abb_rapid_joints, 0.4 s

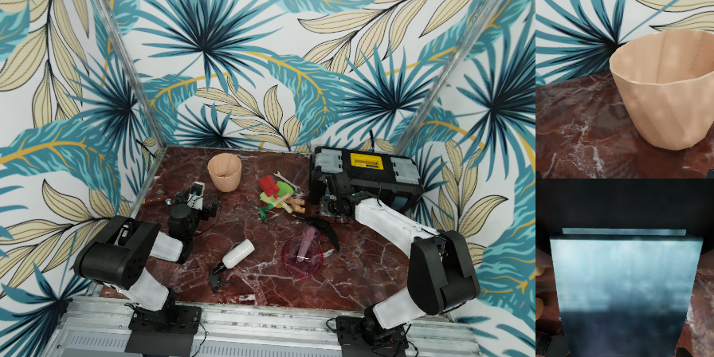R joints 20 90 59 -30 14 21, 370 -210 97, 51 -5 -86, -8 -100 1, 55. L joints -8 91 15 67 -7 11, 381 269 118, 98 -3 -17, -6 -98 -20, 95. Camera -101 20 817, 64 1 -77, 6 -100 3
T_ROB_R: MoveAbsJ [20.4,90.2,59.5,-29.8,13.6,21.3], vmax, fine, tool0;
T_ROB_R: g_MoveTo 55.3;
T_ROB_L: MoveAbsJ [-8.1,91.3,15.1,67.3,-6.6,10.7], vmax, fine, tool0;
T_ROB_L: g_MoveTo 95.2;

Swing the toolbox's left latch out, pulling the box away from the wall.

T_ROB_R: MoveAbsJ [20.7,89.4,58.0,-25.1,15.0,20.8], vmax, fine, tool0;
T_ROB_R: g_MoveTo 54.6;
